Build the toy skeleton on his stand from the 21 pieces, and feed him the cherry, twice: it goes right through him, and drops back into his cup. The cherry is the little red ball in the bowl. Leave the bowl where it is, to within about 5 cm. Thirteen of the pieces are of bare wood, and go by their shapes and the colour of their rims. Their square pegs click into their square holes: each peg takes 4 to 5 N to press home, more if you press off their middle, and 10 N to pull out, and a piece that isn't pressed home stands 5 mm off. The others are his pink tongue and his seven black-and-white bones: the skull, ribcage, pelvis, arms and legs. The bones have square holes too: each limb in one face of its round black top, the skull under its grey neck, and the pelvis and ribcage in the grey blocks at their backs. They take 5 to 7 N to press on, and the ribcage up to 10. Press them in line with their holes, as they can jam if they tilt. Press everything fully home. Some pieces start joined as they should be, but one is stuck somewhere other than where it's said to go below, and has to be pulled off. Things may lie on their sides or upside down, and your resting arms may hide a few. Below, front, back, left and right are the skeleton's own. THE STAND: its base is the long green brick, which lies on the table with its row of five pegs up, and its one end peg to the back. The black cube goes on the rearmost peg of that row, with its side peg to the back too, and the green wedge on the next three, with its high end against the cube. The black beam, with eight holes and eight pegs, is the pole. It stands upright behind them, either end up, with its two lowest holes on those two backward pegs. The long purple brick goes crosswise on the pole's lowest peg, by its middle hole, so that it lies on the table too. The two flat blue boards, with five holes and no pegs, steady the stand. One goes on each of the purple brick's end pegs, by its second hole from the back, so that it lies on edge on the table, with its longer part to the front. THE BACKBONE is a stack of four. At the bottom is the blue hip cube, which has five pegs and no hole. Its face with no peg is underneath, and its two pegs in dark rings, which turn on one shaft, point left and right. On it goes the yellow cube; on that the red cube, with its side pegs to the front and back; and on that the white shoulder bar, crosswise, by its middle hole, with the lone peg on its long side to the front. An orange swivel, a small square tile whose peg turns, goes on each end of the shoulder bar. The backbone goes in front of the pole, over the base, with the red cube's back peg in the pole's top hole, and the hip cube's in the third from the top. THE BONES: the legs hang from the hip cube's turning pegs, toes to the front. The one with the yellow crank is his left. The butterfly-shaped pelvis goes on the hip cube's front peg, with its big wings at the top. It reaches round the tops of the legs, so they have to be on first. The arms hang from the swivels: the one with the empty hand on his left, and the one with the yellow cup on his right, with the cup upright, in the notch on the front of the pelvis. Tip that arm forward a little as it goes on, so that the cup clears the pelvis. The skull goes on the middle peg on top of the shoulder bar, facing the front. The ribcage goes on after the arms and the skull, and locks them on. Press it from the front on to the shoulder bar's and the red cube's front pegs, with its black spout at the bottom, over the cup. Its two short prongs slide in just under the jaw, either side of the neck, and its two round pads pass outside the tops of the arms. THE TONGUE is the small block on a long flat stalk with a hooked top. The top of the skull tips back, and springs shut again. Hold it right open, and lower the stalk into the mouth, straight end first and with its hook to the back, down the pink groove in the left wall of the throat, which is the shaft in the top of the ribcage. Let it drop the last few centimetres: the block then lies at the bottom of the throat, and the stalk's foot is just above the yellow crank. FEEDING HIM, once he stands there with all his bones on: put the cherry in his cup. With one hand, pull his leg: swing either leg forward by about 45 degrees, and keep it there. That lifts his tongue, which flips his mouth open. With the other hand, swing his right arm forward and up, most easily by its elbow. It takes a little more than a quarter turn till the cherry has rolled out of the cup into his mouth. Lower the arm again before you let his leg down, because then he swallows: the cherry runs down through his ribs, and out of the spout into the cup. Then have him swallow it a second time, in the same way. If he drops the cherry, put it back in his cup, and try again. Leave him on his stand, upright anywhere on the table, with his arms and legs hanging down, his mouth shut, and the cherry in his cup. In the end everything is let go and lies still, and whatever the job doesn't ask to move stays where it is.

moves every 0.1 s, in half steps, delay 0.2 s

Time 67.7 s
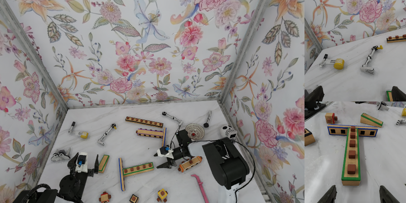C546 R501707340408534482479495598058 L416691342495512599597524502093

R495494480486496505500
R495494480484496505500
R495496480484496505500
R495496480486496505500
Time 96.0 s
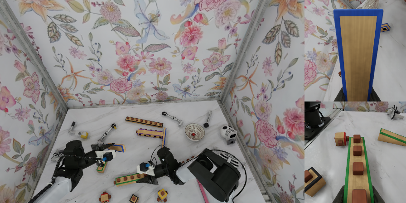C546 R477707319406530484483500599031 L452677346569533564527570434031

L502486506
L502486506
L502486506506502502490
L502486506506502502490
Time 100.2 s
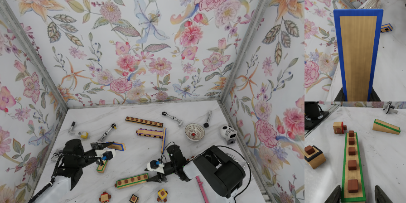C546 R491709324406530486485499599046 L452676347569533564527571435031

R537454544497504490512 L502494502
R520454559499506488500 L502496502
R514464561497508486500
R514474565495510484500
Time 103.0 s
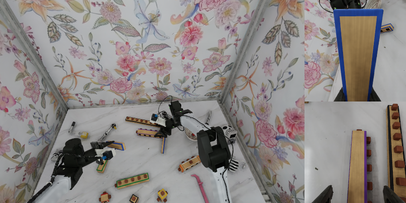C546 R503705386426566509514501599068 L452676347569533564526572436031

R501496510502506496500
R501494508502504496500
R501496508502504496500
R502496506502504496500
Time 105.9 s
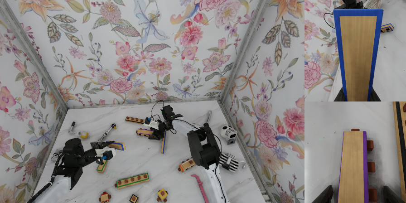C546 R494716388427568510516502599068 L452676347569533564526572436031

R496498504
R496500504
R496500504
R496500502
R496500502
R496500502
R496500502
R496500502
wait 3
R498500502502500500460
R498500502500500500460
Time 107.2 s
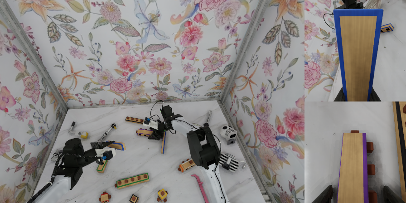C546 R493716389427568511516501599068 L452676347569533564526572436031

R500500502500502500460
R500500500500502500460
R500500500500500500460
R500500500500500500460
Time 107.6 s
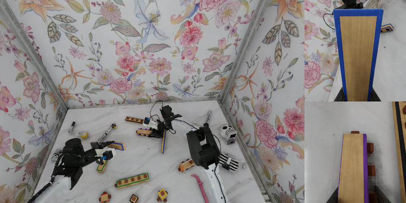C546 R493715389427568511516501599043 L452676347569533564526572436031

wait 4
R500472498 L524498498506512494490
R500444500 L550498497510526493490
R515426481496498500490 L561496494515532491490
R528412462492496500490 L563490490519534489490
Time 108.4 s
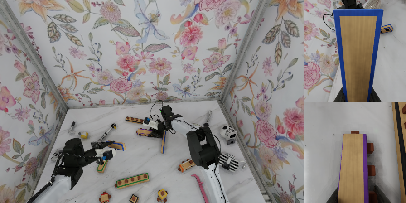C546 R493715389428568511517502599043 L454676348572532562524572435031

R537408446490494499490 L555478491523530489490
R544406433488490501490 L551478489523530489490
R553416421486490503490 L551482485521530489490
R562432410480490503490 L551484483521530489490
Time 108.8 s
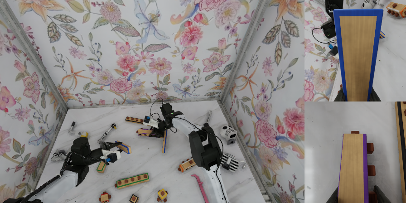C546 R495707384430571507515506599043 L464677346583525551517574435031

R547450427484490505490 L535484486518522493490
R539450424484490507490 L535486484516522493490
R537448416483488509490 L537488482516524493490
R544444401479488511490 L546494477516528493490
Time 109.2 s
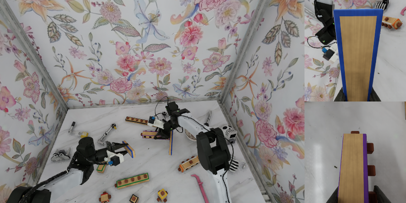C546 R503702374431573499513514598043 L471677344590518540512578438031

R535444424485492511490 L533494482514522493490
R535442424485492513490 L531492480516522493490
R533444416481492513490 L535492478516522493490
R540446398477492513490 L544498473516526493490
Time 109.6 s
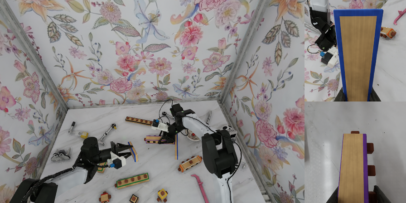C546 R509699365431572492510521597043 L477677341595514529507580441031

R531450416481494513490 L533496478512520495490
R529448414481494515490 L531498478514520493490
R528448410479494515490 L534498474514522493490
R532450398475494514490 L540504468514526493490
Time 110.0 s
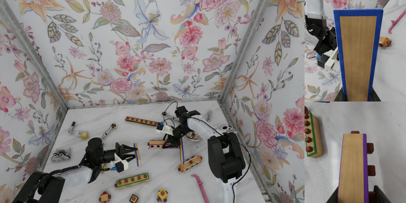C546 R513696357430570486508527596043 L482677338597510520503583444031

R527452414479496515490 L532502474510520495490
R521452419481496515490 L529500478512516495490
R519456425483498515490 L527500480510514495490
R517460427481498515490 L527504480508514497490
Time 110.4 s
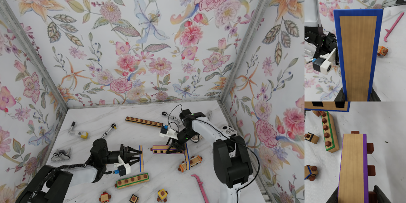C546 R517693347429568480506534594043 L488678334599507509499585448031

R516460433483500515490 L525506482506512496490
R512462441483500515490 L519504485506508496490
R509464446485500513490 L515504489504506498490
R507466448485500513490 L514504493
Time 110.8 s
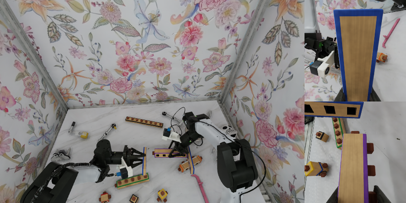C546 R520691341428566477504538592043 L492679331600504501497588452031

R507466450485500513490 L514504495500502498490
R509466450485502513490 L516506495
R509466450485502513490 L516508497498502500490
R507466452487502511490 L512506499
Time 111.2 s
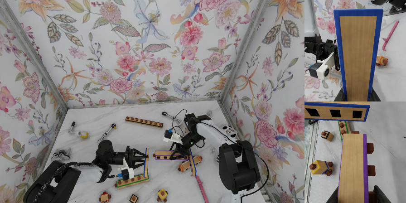C546 R521690338428564475503540592043 L494679329600503498496589454031

R505468458487502511490 L508504502
R502470464489502511490 L504508502
R502474466489502511490 L502508502
R502474466487502511490 L502508502
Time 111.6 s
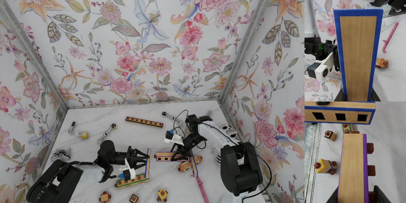C546 R521689337427564474503541591043 L495678329600503497496589454031

R502472468489502511490 L502508502
R502472468489502511490 L502508502
R502472470489502511490 L502508502
R502472470489502511490 L502508502
R502472470489502509490 L502508502
R502474470489502509490 L502506502
R502474470489502509490 L502504502
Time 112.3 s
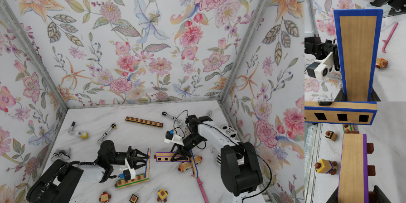C546 R521689336427563474503541591043 L496679329600503497496589454031

R504474470489502509490
R502474470489502509490
R502474470489502509490
R501484482494502506490 L502506502500496500490
R501492490498500502490 L504510504
R500498498500500500490 L504510504502498498490
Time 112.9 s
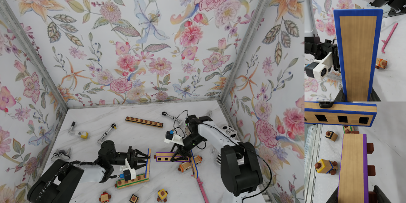C546 R521689336427563474503541591043 L496679329600503497496588453031

R502498498 L502508504
R504498494 L504508504502498496490
R505496490494500500490 L506506506504498496490
R503494488492500501490 L507510508504496494490
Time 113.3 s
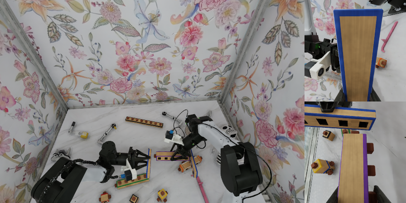C546 R521690338427564476503538593043 L497681330600503498497589454031

R503492486492502501490 L507508510506496494490
R503492486492502501490 L505502508506496494490
R503492486492502501490 L505500510508498495490
R503490484492502501490 L507498510508498495490
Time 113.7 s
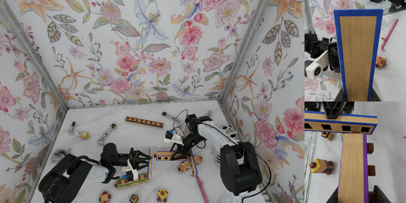C546 R521690338427565476503537593043 L498684330600501499498589454031

R503492484492500501490 L507500510506498494490
R503492484492500501490 L504500506504498496490
R503492484492500501490 L502496504
R503490484490502501490 L500494504
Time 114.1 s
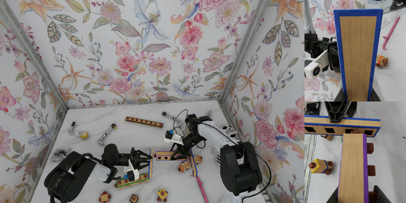C546 R521690339427565476503537593043 L499685331600499499500590456031

R503490484490502501490 L500494504
R503492484492502501490 L500496504
R503492484492500501490 L500496504
R503492484492500501490 L500496504
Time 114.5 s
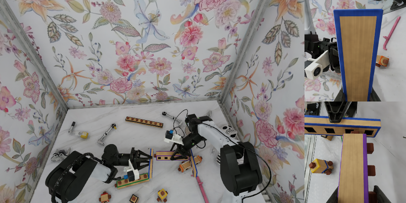C546 R521690339427565476503537593043 L499685331600499499500590457031

R503492484492500501490 L500496504
R503492484492502501490 L500496504
R503492484492502501490 L500496504
R503492486492502501490 L500496504
R503492486492500501490
R503492486494500502490
R503492488494500502490
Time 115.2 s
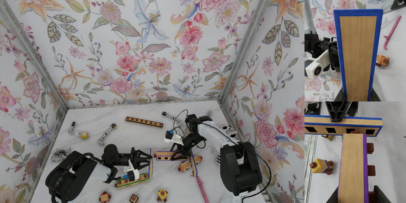C546 R521690338428564476503538592043 L499685332600499499501590457031

R503492490
R503492490
R501492490
R500492492
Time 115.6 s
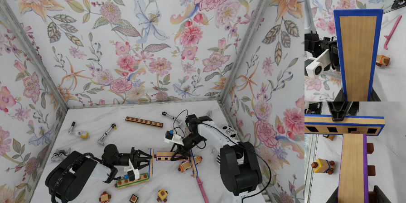C546 R521690338428564475503539592043 L499684332600499499501590457031

R502492492
R502492492
R502492492
R500492492
R500492492
R500492492
R500494494
R500494494
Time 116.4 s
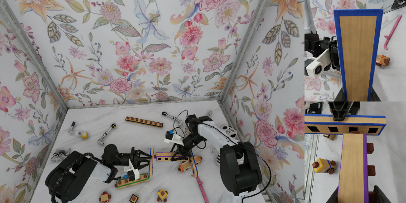C546 R521690337428564474503540592043 L499684332600499499501590457031

R500494494
R500492494
R500494494
R500494496
R498494496
R498494496
R498494496
R500494496
R500496498 L502502500
R500500500500500500490 L502506502502500498490
L502506502
L502508502
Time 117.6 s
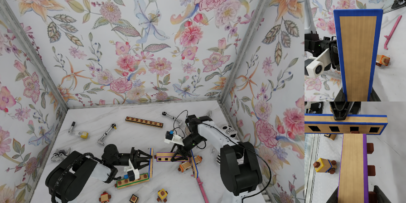C546 R521690337428564474503541591043 L499684332600498499501591458031

L502514502
L502516502
L500516502
L500510500
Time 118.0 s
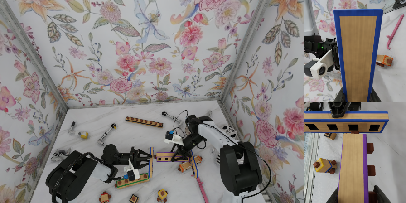C546 R521690337428564474503541591043 L499684332600497499502591459031

L500506500
L500506500
L500506500
L500508500
L500506500
L500506500
L500506500
L500506500
L500506500
L500506500
L500506500
L500504500
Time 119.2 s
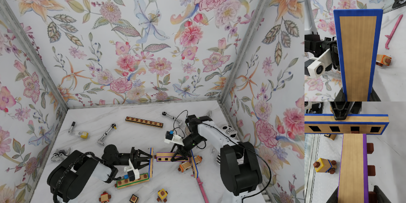C546 R521690337428564474503541591043 L499684332600498499502591459031

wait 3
L506502498
L512502499
L514500499
L510500501
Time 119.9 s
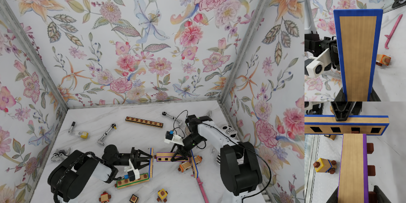C546 R521690337428564474503541591043 L499685332600498499502591458031

L504500502
hold
hold
R496498500 L504500498
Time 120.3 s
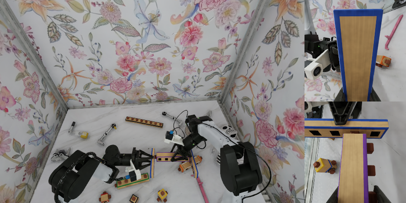C546 R521690337428564474503541591043 L500685332600498499502591458031

R492496500500500502490 L504500496500502500490
R492496501502500504490 L506498496
R490494501 L506498494
R488494501 L506498494
R488494501 L506498494
R488494501 L504498494
